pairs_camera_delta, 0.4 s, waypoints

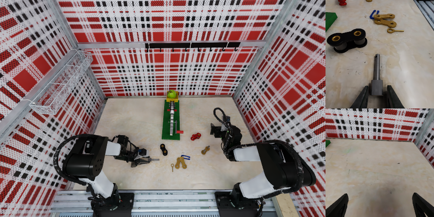R 371 105 826, 8 -50 86, 100 -1 -10, 93. L -92 310 770, 86 33 39, 0 76 -65, 26. Camera 806, -1 -64 -77

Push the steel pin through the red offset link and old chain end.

R: position x=+0 y=+0 z=+0 | L: position x=+1 y=-1 z=+0 rotation rx=+0.1 ry=+0.0 rz=+0.0 grip=-3
